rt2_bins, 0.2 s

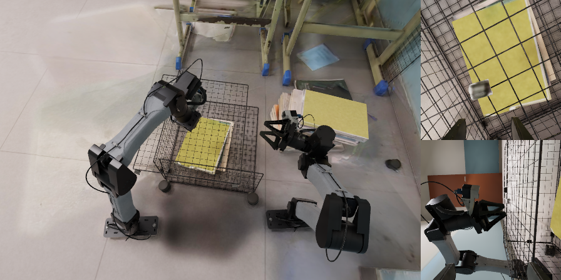R 271 -195 255, 44 90 1, -2 2 -100, 65. L 325 71 228, 22 -17 -96, -60 -80 0, 41. Camera -128 19 960, 46 -3 -89, -5 -100 0

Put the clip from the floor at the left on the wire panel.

0 128 128 128 128 128 128 76 115 137 148 120 117 128 134
